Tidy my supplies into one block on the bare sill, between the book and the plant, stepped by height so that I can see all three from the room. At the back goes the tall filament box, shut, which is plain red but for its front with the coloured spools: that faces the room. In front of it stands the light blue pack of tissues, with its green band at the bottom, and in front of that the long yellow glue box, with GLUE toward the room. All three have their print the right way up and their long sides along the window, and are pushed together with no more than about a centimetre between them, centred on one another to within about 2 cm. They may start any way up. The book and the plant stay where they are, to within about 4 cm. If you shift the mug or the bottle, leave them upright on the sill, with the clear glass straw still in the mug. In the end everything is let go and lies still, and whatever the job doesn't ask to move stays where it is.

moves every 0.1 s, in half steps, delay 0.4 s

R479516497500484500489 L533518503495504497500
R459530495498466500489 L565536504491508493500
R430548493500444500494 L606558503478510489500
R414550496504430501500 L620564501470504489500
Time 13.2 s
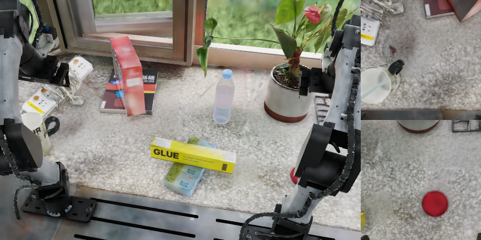C543 R594630420508590543598500481093 L416628429508588547598502480093

R406552497509420503500 L628566501464498492500
R405552499512418502500 L631572505459492495500
R403554502513416504500 L632574505459488499500
R401554502515414504500 L634572501461486498500
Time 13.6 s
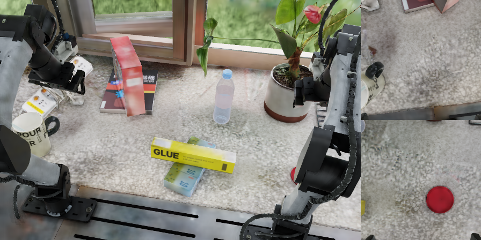C543 R588638417500592539600501497083 L429634429515591538595498468093

R401552502515414506500 L613556496469486499500
R403554500515414508500 L594544495475486498500
R402554498516416510500 L557522499485488496500
R402554496516416510500 L531502501495490495500
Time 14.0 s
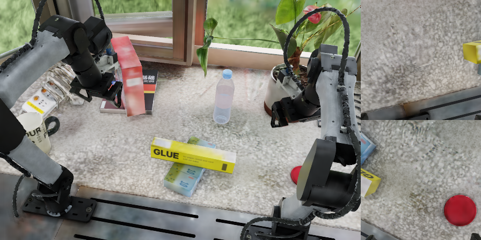C543 R573649415484592534593503536083 L452646429518597515592489463093

R402554496516416512500 L512488500499492494500
R402556496514418512500 L506486499499494494500
R416550497512430512500 L504488497499496496500
R429540497512440512500 L504488497
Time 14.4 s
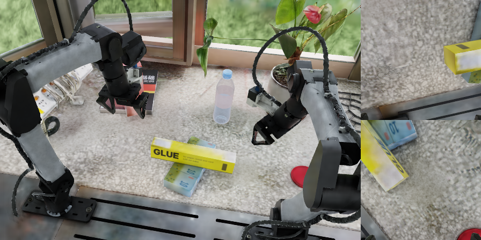C543 R559660412468591525569504572083 L465655428515599503593487467093

R454518501512462510500 L501490496
R470504503510478509500 L499494496
R482496503506490509500 L497498494
R486498500501494508500 L497500494
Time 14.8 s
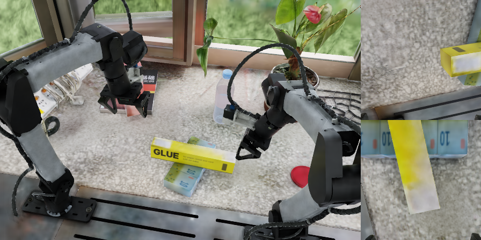C543 R546670410458590513536504593083 L466655428517598504594485469093

R487498496499494508500 L497500496
R489498496499496508500
R491500495499496506500
R493500497
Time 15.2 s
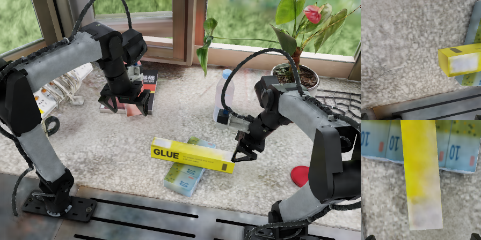C543 R543672411456589512526500597083 L467654428518598504594484470093

hold
hold
hold
hold
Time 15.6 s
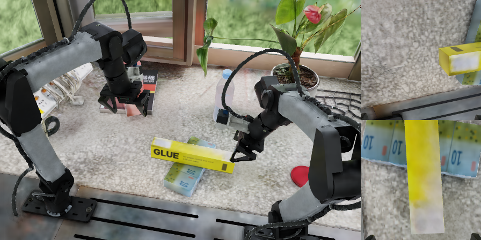C543 R541672411453588512524500597083 L466654428517598503594484470093

hold
hold
hold
R492518503
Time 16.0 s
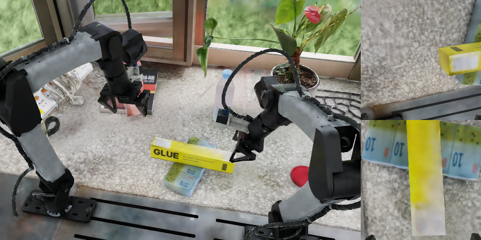C543 R541671411452587511523501597083 L466654428518598503594484470093

R483534509
R473554510
R470560515
R471556521
R474548527506506499500
R480540528506508499500
R484536527506508497500
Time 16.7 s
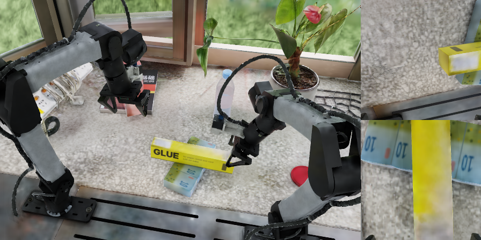C543 R538678410452587508521503598083 L466654428518598504594484470093

R491522522506508497500
R497512519506508497500
R505504515505506495500
R506502511505506495500
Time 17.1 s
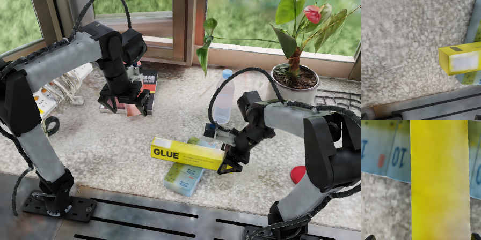C543 R533686411451587507520504598083 L466654428518598504594484470093

R507504507503506495460
R507504507503506495460
R507502505501504496460
R505500503502502498477
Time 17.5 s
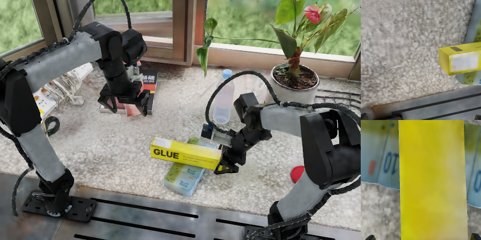C543 R531688412450586509521502598083 L466654428518598504594484470093

R502498502502502498484
R502498502502502498487
R502498502502500498487
R502498502500500498487
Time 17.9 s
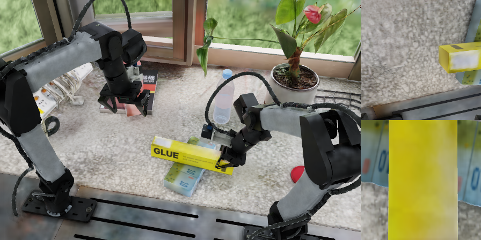C543 R532688413452587510523501597036 L466654428518598504594484470093

hold
hold
hold
hold
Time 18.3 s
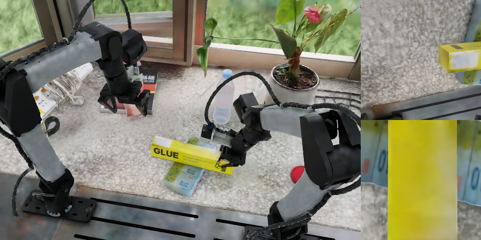C543 R532688413452587510523501597035 L466654428518598504594484470093

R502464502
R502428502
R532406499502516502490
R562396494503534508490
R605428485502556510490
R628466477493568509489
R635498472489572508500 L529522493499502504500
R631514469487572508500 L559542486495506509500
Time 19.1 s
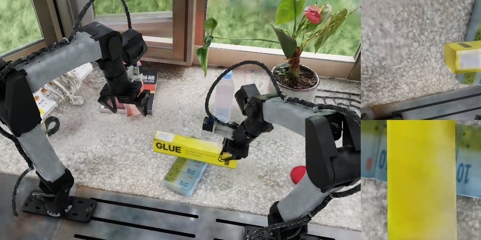C543 R535679414456589514527499596034 L466654428518598504594484470093

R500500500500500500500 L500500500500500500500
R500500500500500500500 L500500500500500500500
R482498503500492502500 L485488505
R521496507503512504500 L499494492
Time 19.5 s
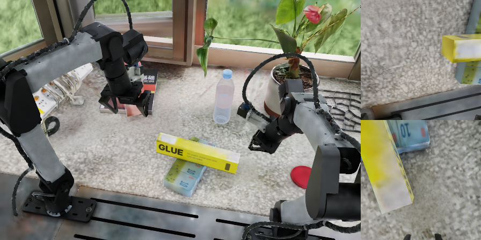C543 R559671414464587533563496578022 L469654427518598503593484468093

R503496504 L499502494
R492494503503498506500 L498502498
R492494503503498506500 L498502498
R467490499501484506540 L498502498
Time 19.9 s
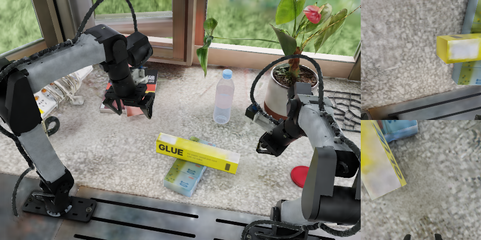C543 R562672413468589533567497574022 L470655427518598504593484467093

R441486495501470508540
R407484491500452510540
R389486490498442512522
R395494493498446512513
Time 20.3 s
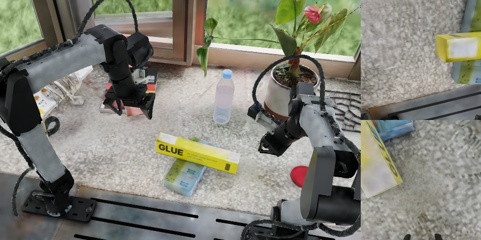C543 R563672413468589533567497574030 L470654426518598504593484467093

R411500498500454510500
R445498501501472508500
R469494507503484508500
R484490511505492507500
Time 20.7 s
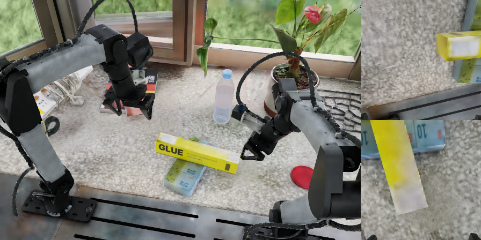C543 R550671411460588524548498587081 L470655426517598503593485467093

R485490510505494507500
R487492510503494508500
R487492508503496508500
R489494508503496508500
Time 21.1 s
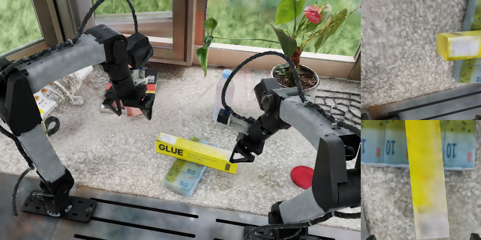C543 R542672410456588516536500593082 L470655426517598503593485467093

R492496503
R496498503
hold
hold
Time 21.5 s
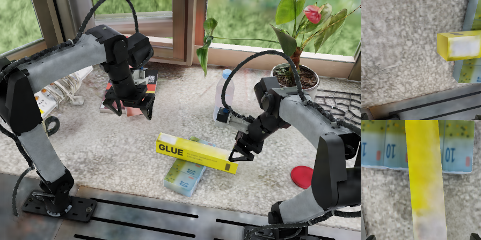C543 R541671411454587517534500594082 L470655426517598503593485467093

hold
hold
R497516505497500496500
R491530508495500495500
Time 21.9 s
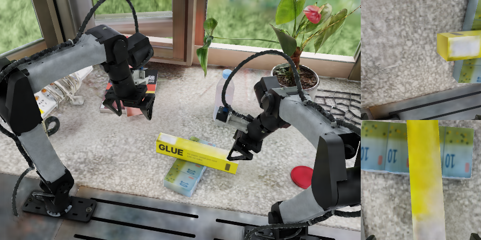C543 R540671411452586517533500594082 L470655426517598503593485467093

R482550511495500495500
R477564510495500495500
R477572508497502494500
R479568509499504494500
R480558513501506494500
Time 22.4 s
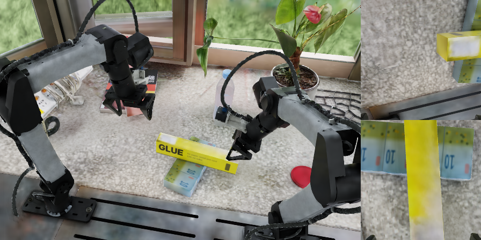C543 R539672413452586516532500595082 L470655426517598503593485467093

R482552515503506493500
R486548512501508494500
R489546510501508494500
R497534505501506494500
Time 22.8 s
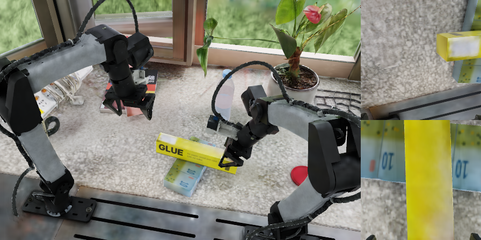C543 R535681413452587513530503595082 L470655426517598503593485467093

R502524502501506494500
R506516499499506494500
R508516497499504494500
R507518493497504494460
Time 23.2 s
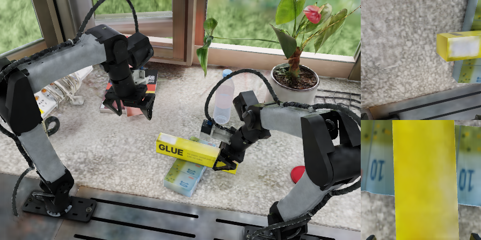C543 R531687415452587513530502595082 L470655426517598503593485467093

R509518492497504494460
R507516493497504494460
R505510495497502496478
R503506495497502496484
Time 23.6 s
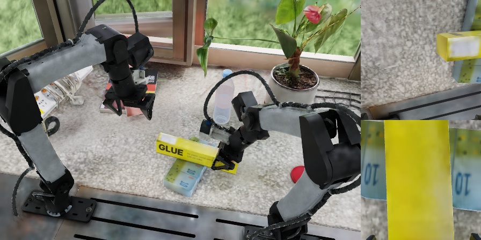C543 R531688416452586515531501595073 L470655426517598503593485467093

R504506497499500496487
R504506497499500496487
R506506497497500496487
R503504495
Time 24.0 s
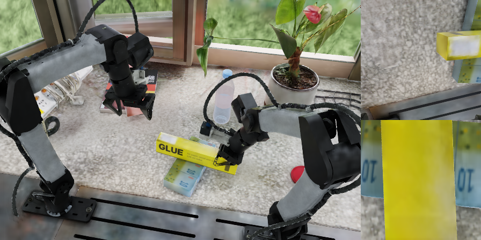C543 R531689416453587515532501595034 L470655426517598503593485467093

R503504495
R503504495
R503504495
R504504497
R504504497
R504502497
R504502497
R504502497
hold
R502468500
R502434500
R528410499502514502490
R551392502507526507490
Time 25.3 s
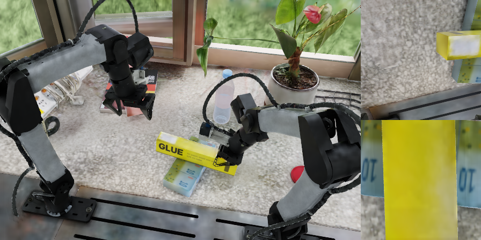C543 R531689416454587515532501595034 L470655426517598503593485467093

R588404504512546512490 L527520494499502504500
R613422508514558514490 L553542487497506509500
R625448506514564512490 L588568480496508515500
R624468500512564510490 L606584481497506517500
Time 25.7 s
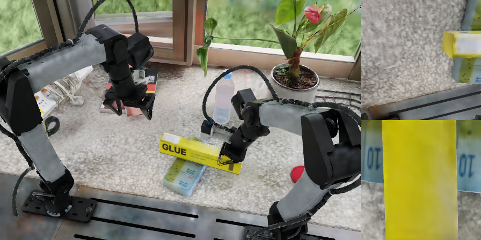C543 R535685414460591512536504593034 L470655426517598503593485467093

R599476498511552508490 L615590483499502516500
R578474506515542508490 L617590485502500514500
R537472514517522507490 L615586487506498513500
R509472519519508507490 L613586484506498511500
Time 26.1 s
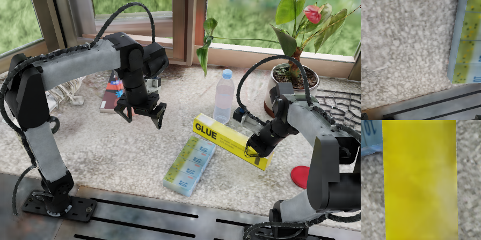C543 R557677413467591526566502575034 L479662422512599498591489460093

R491472522521500507490 L593574487506498509500
R489472522521498507490 L571562490506496509500
R488472524521498507490 L538534498507494505500
R488470524521498507490 L515514504507494503500
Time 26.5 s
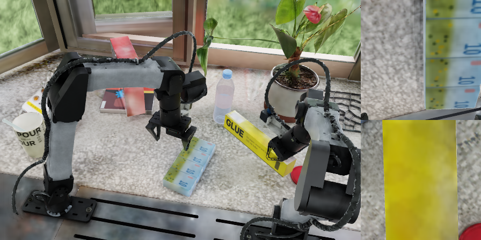C543 R571677411475592531582503557034 L499677418503600496589496455093

R488472524521496507490 L497504507505494503500
R489478522517496507490 L493502505503494504500
R491486518511498506490 L493502505503496504500
R494494511505498505490 L494502503
